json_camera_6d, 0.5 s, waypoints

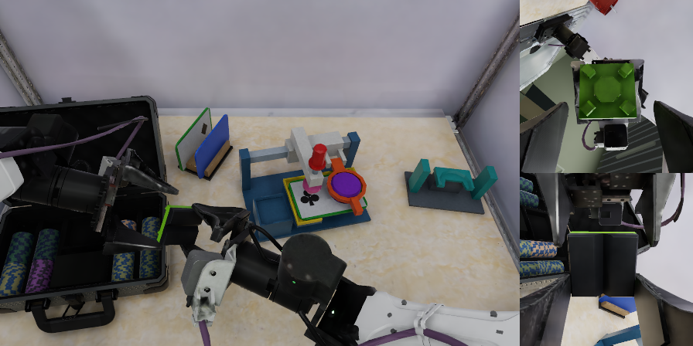R -100 82 534, -91 -36 21, 32 -93 -18, 56. L -145 64 530, 91 24 35, 32 -93 -19, 82. Camera 719, 2 -61 -79
{"right": {"position": [-0.100, 0.082, 0.534], "rotation": [-0.261, 0.096, -0.961, 0.324, -0.929, -0.181], "gripper": 0.056}, "left": {"position": [-0.145, 0.064, 0.530], "rotation": [-0.280, -0.279, 0.919, 0.319, -0.930, -0.185], "gripper": 0.082}}

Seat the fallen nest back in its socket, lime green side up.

{"right": {"position": [-0.100, 0.083, 0.535], "rotation": [-0.264, 0.094, -0.960, 0.320, -0.930, -0.179], "gripper": 0.015}, "left": {"position": [-0.128, 0.069, 0.534], "rotation": [-0.291, -0.287, 0.912, 0.337, -0.924, -0.183], "gripper": 0.082}}
